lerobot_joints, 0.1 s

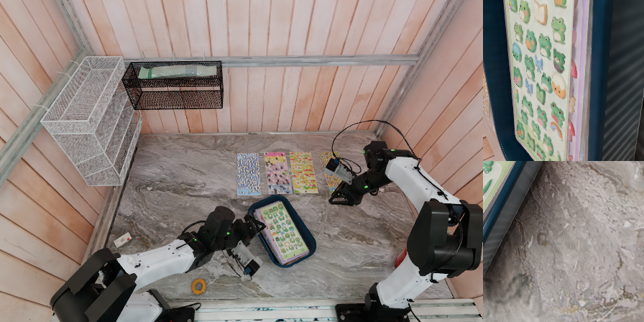R joints -5 98 76 -66 -33 -55, 322 -241 139, 8 54 -84, 78 -56 -29, 30. L joints -44 76 29 10 17 103, 221 25 97, 34 -73 -59, -25 53 -81, 88. Camera -108 68 874, 63 -1 -78, -2 -100 -1
{"right_j1.pos": -5.1, "right_j2.pos": 97.9, "right_j3.pos": 76.3, "right_j4.pos": -66.0, "right_j5.pos": -33.4, "right_j6.pos": -54.7, "right_grip.pos": 33, "left_j1.pos": -43.9, "left_j2.pos": 76.2, "left_j3.pos": 28.5, "left_j4.pos": 10.2, "left_j5.pos": 17.0, "left_j6.pos": 102.7, "left_grip.pos": 97}

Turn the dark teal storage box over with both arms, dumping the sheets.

{"right_j1.pos": 1.3, "right_j2.pos": 91.5, "right_j3.pos": 69.0, "right_j4.pos": -63.6, "right_j5.pos": -26.7, "right_j6.pos": -54.7, "right_grip.pos": 33, "left_j1.pos": -43.9, "left_j2.pos": 76.2, "left_j3.pos": 28.5, "left_j4.pos": 10.2, "left_j5.pos": 17.0, "left_j6.pos": 102.8, "left_grip.pos": 97}
